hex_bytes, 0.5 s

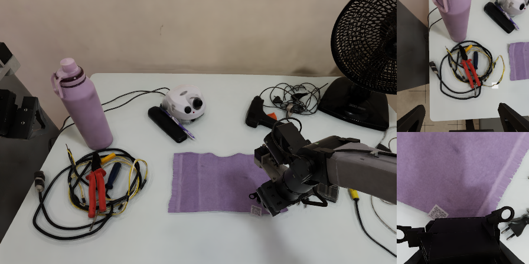R 196 576 303, -4 98 21, 90 -6 44, 65. L -319 319 308, 4 87 48, 100 -1 -5, 92. Camera 637, 0 74 68, 100 0 0

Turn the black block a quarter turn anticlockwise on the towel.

A317688A29048663A7BCB800800800800800800000
